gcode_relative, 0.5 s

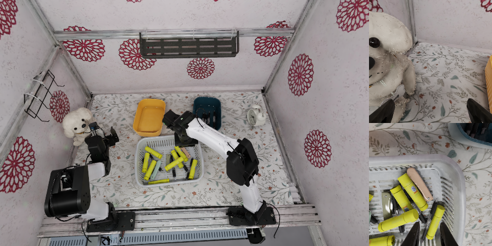R 312 -35 133, 19 -9 -98, 2 -100 10, 26. L 395 383 130, 91 27 -30, 29 -96 1, 92. Camera -113 1 951, 55 -3 -83, -4 -100 1

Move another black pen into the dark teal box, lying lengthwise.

T1 G91 G1 X-81.3 Y49.5 Z-19.6 A1.1 B3.0 C5.1 S30.3
